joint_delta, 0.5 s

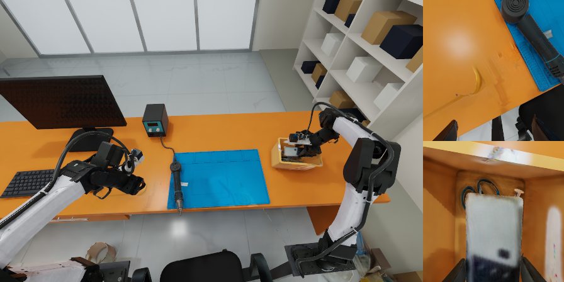R joints -16 121 99 -64 -22 -98, 427 -454 90, 19 34 -92, 98 -14 15, 49. L joints -23 78 64 -51 4 7, 289 267 159, 36 -21 -91, -50 -87 0, 68. Camera -78 -3 806, 64 -4 -76, -8 -100 -1

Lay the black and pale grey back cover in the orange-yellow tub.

R519519469544502521458 L500500500500500500501
